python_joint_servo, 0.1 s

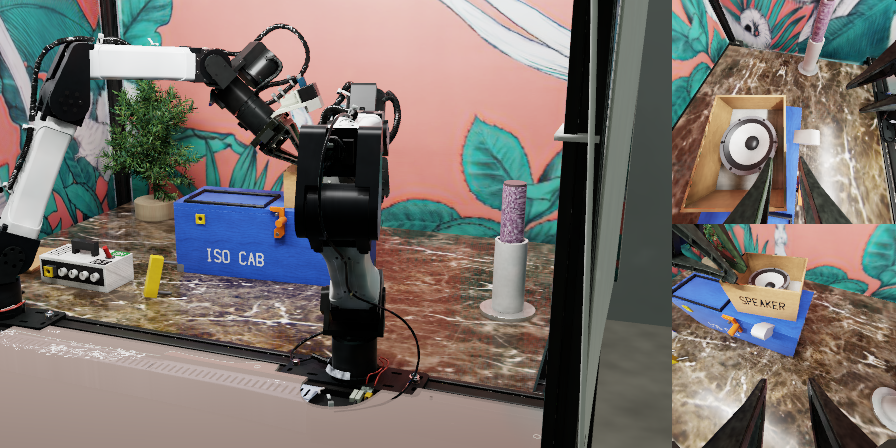R joints 14 40 40 -32 -8 -6, 250 -211 195, 74 34 -58, 42 -91 0, 41. L joints -44 113 110 -46 27 28, 351 -84 228, 15 -72 -68, -98 -21 0, 28. Camera -973 -642 518, 90 34 -27, 35 -94 0
right.servo_j([0.241, 0.700, 0.699, -0.555, -0.148, -0.106])
right.gripper.move(0.041)
left.servo_j([-0.760, 1.979, 1.922, -0.795, 0.464, 0.483])
left.gripper.move(0.028)

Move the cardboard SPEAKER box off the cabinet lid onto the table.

right.gripper.move(0.040)
left.servo_j([-0.775, 2.000, 1.915, -0.761, 0.453, 0.468])
